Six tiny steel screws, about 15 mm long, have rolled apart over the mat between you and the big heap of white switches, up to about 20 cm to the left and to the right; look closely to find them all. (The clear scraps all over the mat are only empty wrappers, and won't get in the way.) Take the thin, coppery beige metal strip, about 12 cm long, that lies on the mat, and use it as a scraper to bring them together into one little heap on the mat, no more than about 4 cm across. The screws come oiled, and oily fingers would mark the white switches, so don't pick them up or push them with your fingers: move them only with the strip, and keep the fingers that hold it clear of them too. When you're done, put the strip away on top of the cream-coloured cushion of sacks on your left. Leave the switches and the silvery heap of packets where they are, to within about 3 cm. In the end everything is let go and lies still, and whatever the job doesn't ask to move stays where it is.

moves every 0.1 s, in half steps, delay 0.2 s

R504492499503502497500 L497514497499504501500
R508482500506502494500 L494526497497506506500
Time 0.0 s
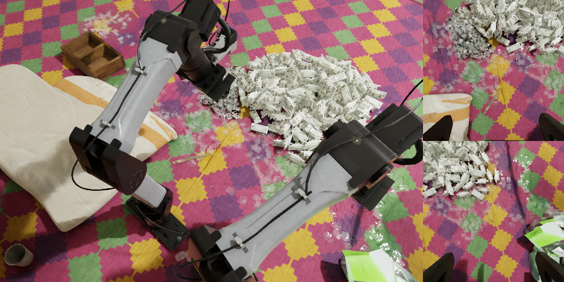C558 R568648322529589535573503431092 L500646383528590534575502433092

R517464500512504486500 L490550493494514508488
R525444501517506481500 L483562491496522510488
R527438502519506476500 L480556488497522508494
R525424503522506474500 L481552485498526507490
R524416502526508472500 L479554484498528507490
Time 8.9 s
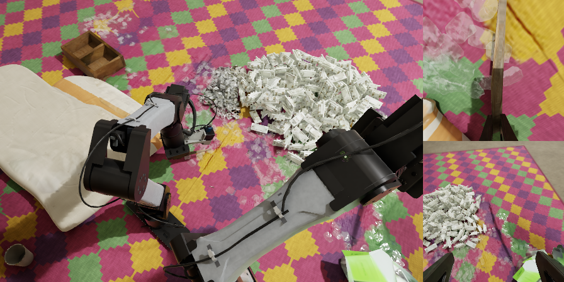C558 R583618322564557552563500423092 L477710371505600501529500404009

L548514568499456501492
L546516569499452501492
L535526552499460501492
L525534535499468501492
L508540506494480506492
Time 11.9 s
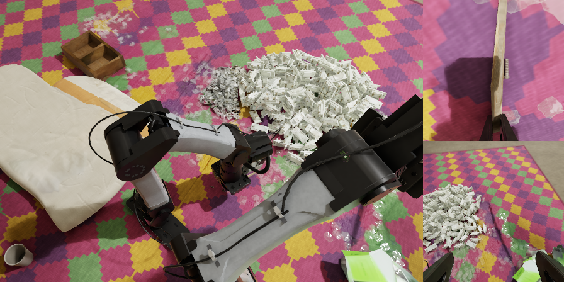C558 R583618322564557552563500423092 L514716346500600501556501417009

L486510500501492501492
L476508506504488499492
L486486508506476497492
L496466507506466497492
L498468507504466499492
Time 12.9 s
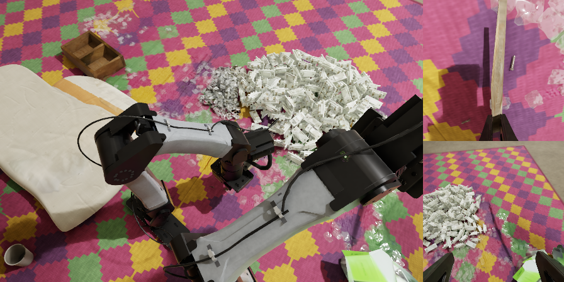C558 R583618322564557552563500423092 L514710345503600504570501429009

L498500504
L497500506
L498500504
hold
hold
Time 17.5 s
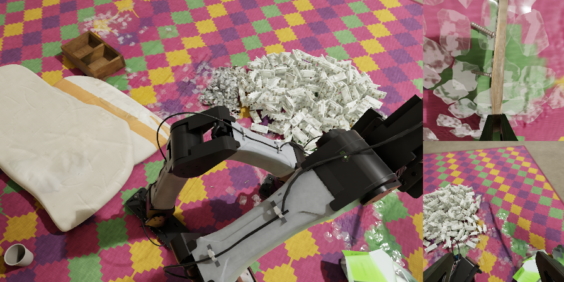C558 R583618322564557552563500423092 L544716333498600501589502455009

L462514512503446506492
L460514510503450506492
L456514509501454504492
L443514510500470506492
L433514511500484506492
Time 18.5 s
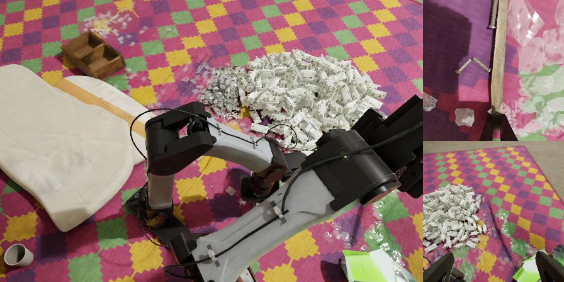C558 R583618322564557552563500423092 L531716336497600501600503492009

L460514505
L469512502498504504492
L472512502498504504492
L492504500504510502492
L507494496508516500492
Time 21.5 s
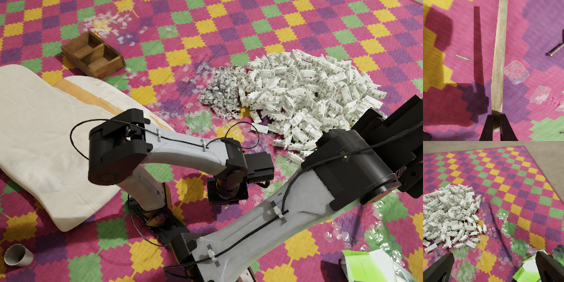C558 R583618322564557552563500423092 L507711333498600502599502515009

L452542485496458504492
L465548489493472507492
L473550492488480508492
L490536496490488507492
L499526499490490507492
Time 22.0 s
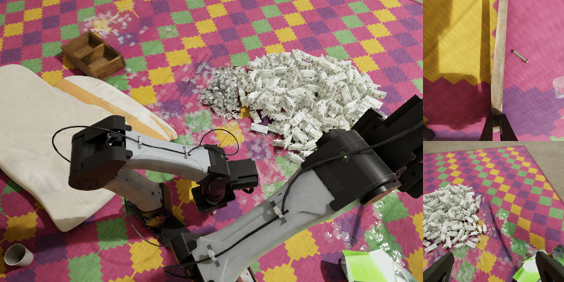C558 R583618322564557552563500423092 L501714331498600501594501535009

L513520505491492505492
L527516511493494504492
L546512517491496503492
L555512520491498503492
L560512523493498501492
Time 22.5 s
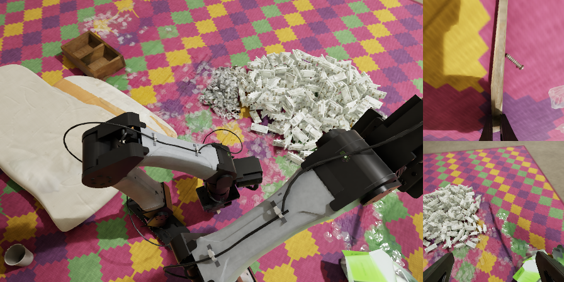C558 R583618322564557552563500423092 L505716332497600498592503538009

L560512523494498503492
L555514523
L553514521
L546514520
L543514519
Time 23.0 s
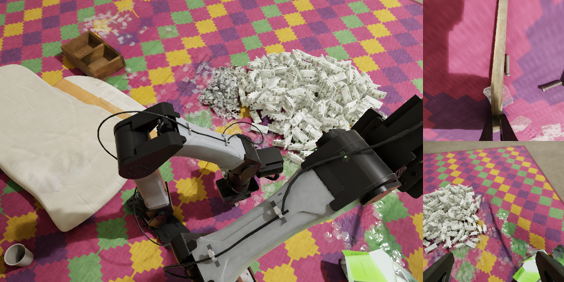C558 R583618322564557552563500423092 L519716338497600498592504538009

L536516518494498503492
L531516515494498503492
L525516512494498503492
L521516510494496503492
L517518509494496506492
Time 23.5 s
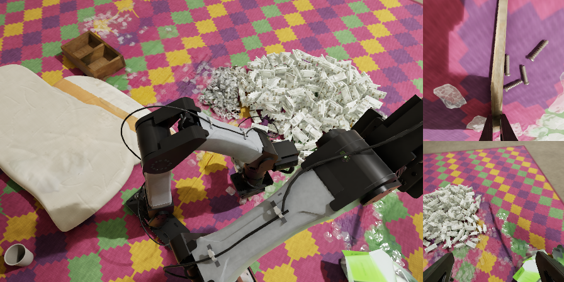C558 R583618322564557552563500423092 L528716342498600498593503538009

L511518506494496506492
L504518504494496506492
L499518501494496506492
L489510497501494507492
L480500491508490509492
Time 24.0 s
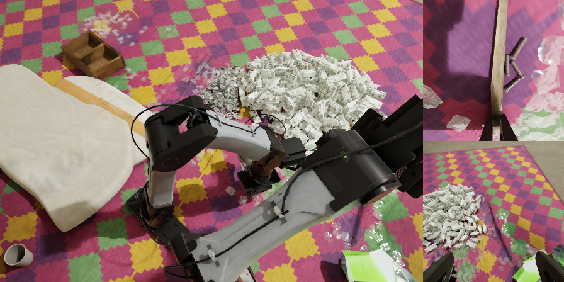C558 R583618322564557552563500423092 L532716343499600498593502538009

L489482494507476507492
L501464499507462502492
L511462506504462496492
L511468503503470494492
L501486501501480499492
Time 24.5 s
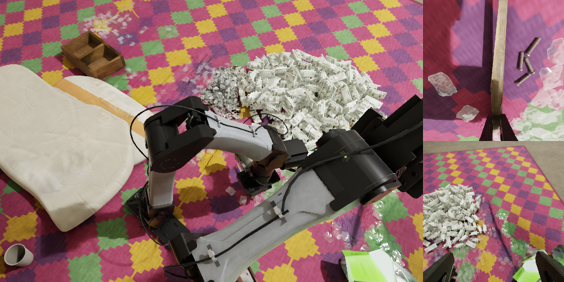C558 R583618322564557552563500423092 L531713342495600500589504546009

L499496501500486500492
L497500500500490500492
L497500500500492500492
L497500500500494500492
L487510493496502501492
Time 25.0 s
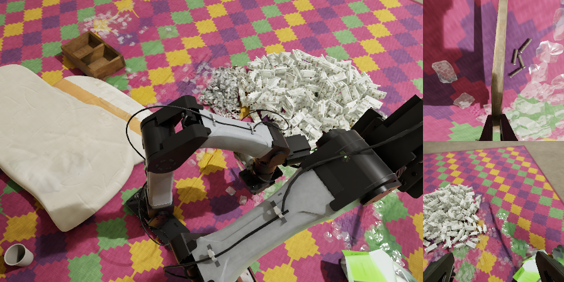C558 R583618322564557552563500423092 L532710343497600500585502553009

L476518484491512503492
L475520474490528504492
L477522464491542505492
L481518460493550504492
L483516459494554503492
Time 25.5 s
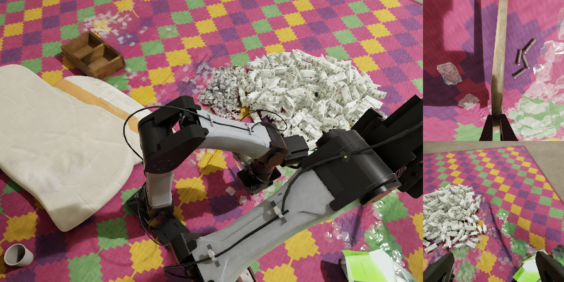C558 R583618322564557552563500423092 L530710341496600500588504546009

L483516461494556503492
L481516463494556503492
L481518463494558503492
L483516464494558503492
L483516464494558503492
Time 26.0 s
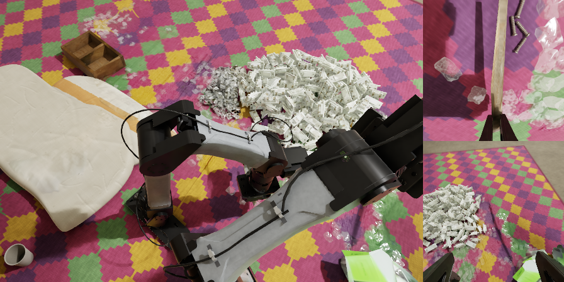C558 R583618322564557552563500423092 L529711335496600500598504519009

L481516463494558503492
L481518463494558503492
L483518464496556501492
L481518466496556504492
L480516464496556504492
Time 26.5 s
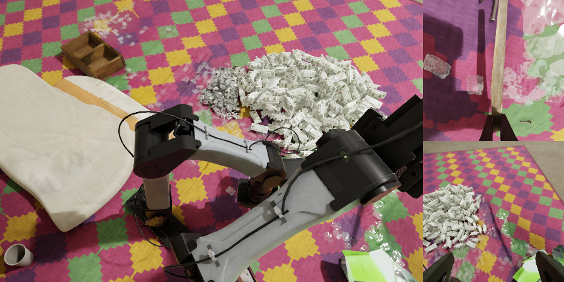C558 R583618322564557552563500423092 L528711329496600500598504481009

L478516466496558504492
L477518467496558504492
L480518467496558504492
L480518467496556504492
L482518467496558504492
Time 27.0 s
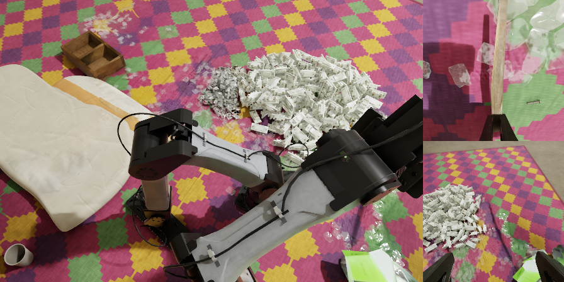C558 R583618322564557552563500423092 L527711323496600501588504452009

L482518467496556504492
L484518468496558504492
L484518468497558506492
L484518468498558504492
L484518468498556504492
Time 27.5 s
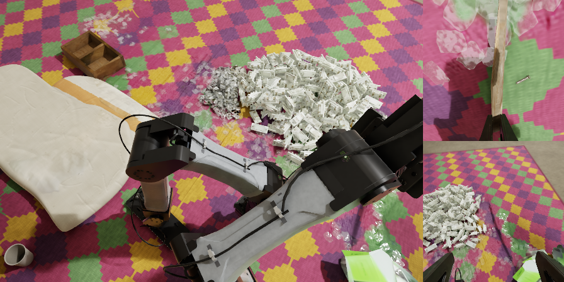C558 R583618322564557552563500423092 L527711317496600501567504426009

L485518470497554506492
L487518471497554506492
L479536478497544508492
L472552485500536511492
L472554494497522514492
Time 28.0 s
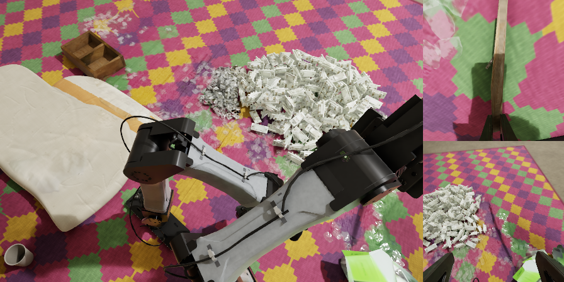C558 R583618322564557552563500423092 L526711311497600502537503407009

L475550499497512517492
L481534509495506513492
L480526516497502508492
L476522536496502507492
L473522550496502507492
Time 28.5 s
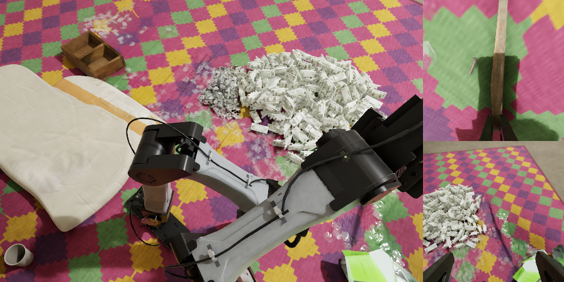C558 R583618322564557552563500423092 L526715311495600502529504404009

L467518564497502506492
L466518571497504506492
L464518575497506506492
L466518577497508506492
L467516576497510506492
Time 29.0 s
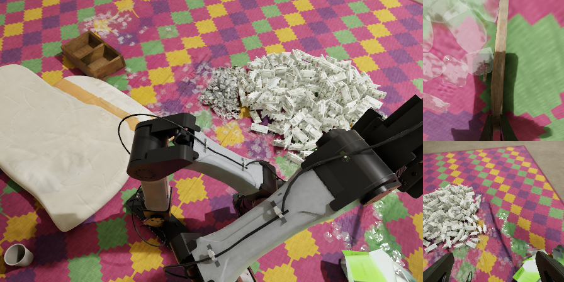C558 R583618322564557552563500423092 L523716322494600501532503405009

L468516574497510506492
L473516570498510504492
L479516567498510504492
L480516560498512504492
L483514558498510504492
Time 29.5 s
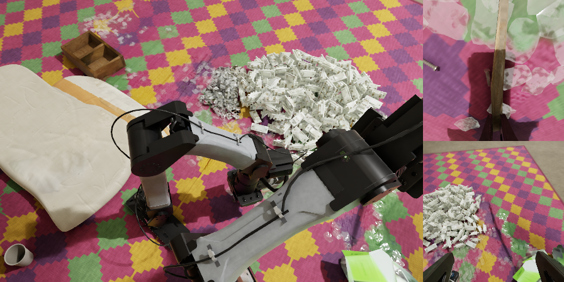C558 R583618322564557552563500423092 L520716340494600500533502406009

L486514552497510506492
L489516549497508506492
L488518542497508506492
L488516536496508504492
L491514528496506504492
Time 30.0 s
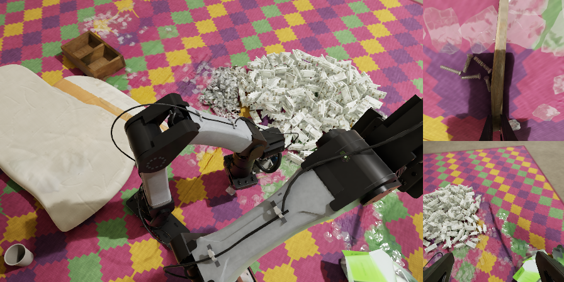C558 R583618322564557552563500423092 L518716349494600500531502405009

L492514524496506504492
L493514515497504503492
L493514510
L490512496497508500492
L488510481497514497492
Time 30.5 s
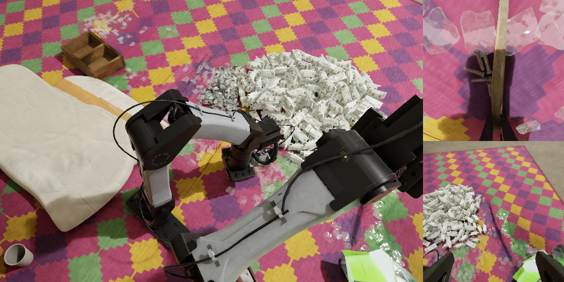C558 R583618322564557552563500423092 L517716354494600500529502404009

L495488486497526494492
L502468493499536496492
L507468496499534496492
L513472499499530496492
L511484497499520496492
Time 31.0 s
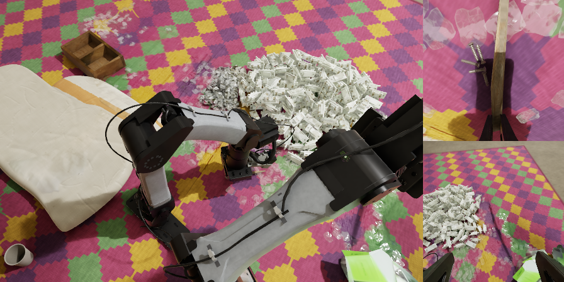C558 R583618322564557552563500423092 L516713354495600501520502402009

L507494496497514497492
L506500494497508497492
L504500496499506499492
L504500496
L504500496
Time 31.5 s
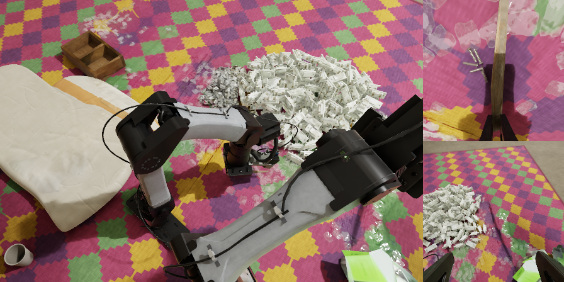C558 R583618322564557552563500423092 L517710354496600502511502401009

L504500496
L504500496
L503500497
hold
hold
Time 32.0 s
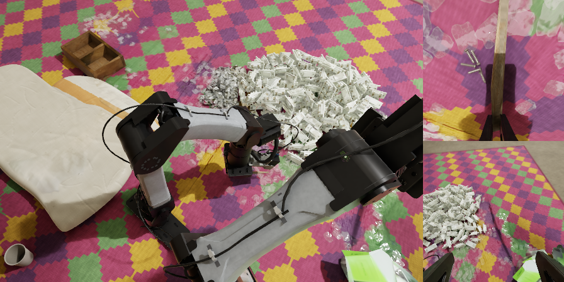C558 R583618322564557552563500423092 L517710354496600502509502400009

L495508513494496503492
L488516528491490508492
L483520552491484508492
L477524569493478507492
L475520576494478506492
L478518579496478504492
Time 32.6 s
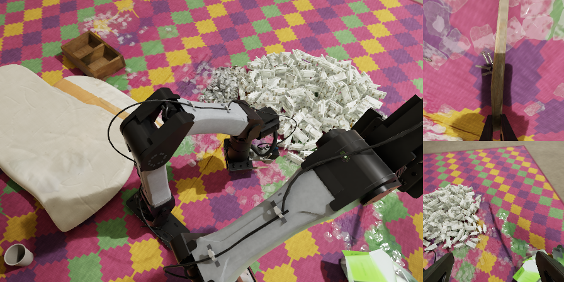C558 R583618322564557552563500423092 L517711359496600499514500401009

L478518576496480504492
L476520573494480506492
L477534552494484506492
L478546535494488506492
L481548512494494508492
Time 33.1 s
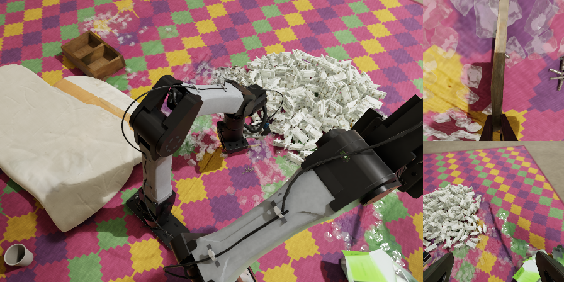C558 R583618322564557552563500423092 L514712375497600498529499404009

L484544504495496513492
L488532487497498511492
L489522477498498510492
L494518462498496507492
L497518445498496507492
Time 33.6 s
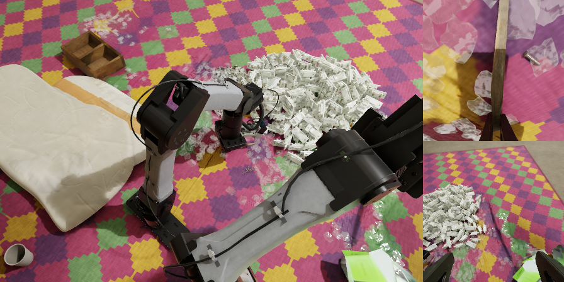C558 R583618322564557552563500423092 L513716378495600497531499405009

L499516435498496507492
L499516432498498507492
L492514463498512507492
L485514493500524506492
L481514512500534506492
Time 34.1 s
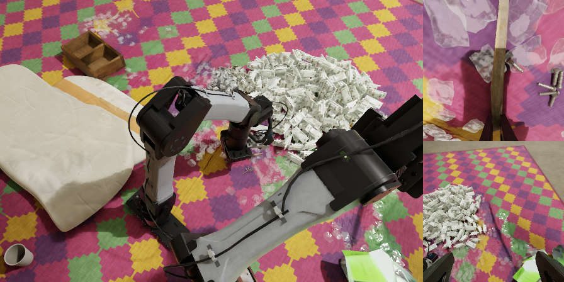C558 R583618322564557552563500423092 L517716369494600497527499404009

L481514518500542506492
L483514519500546506492
L485514522501548504492
L490514524501550504492
L490516524500550506492
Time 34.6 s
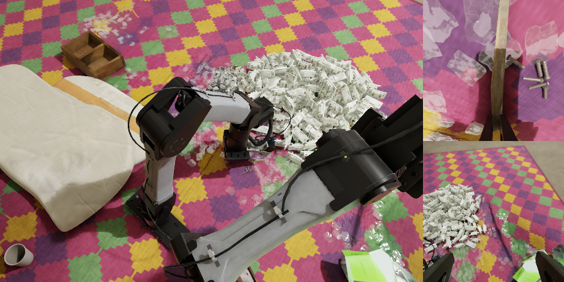C558 R583618322564557552563500423092 L517716369493600498504498400009

L491516525500550506492
L490518524500550506492
L491518522500550506492
L491518522500550506492
L494518522500550506492
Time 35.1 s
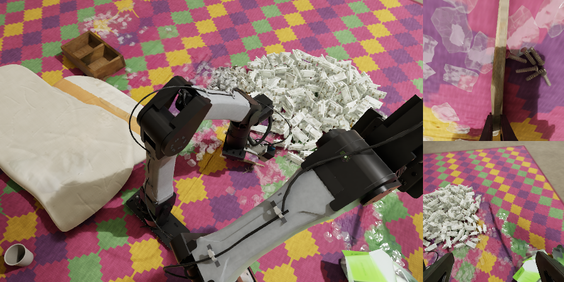C558 R583618322564557552563500423092 L517716371494600500469498405009

L492518521498550507492
L494516520498546507492
L494516520500544506492
L492518518500540506492
L491518517498538507492
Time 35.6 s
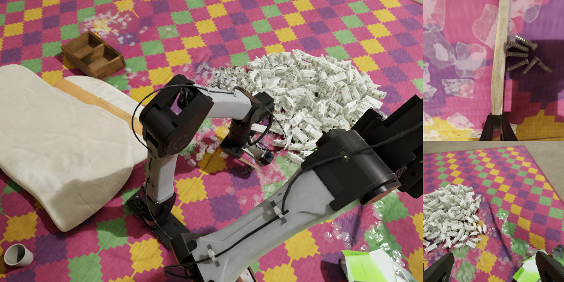C558 R583618322564557552563500423092 L518716374495600502444498417009

L493518515498534507492
L493516515500530506492
L490518512500526506492
L490518512500522506492
L482518504498516507492
